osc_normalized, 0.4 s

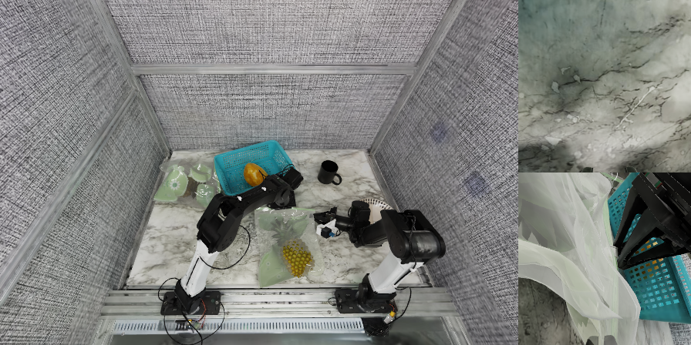R 300 -159 75, 40 88 -24, 56 -2 83, 4. L 360 -44 68, 27 -18 -94, 1 -98 20, 20. Camera -121 66 887, 63 0 -78, -1 -100 0

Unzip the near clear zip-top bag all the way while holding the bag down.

[0.003, 0.003, 0.000, -0.001, 0.002, 0.001, 1.00, -0.004, -0.170, -0.006, -0.063, -0.005, 0.001, 0.58]
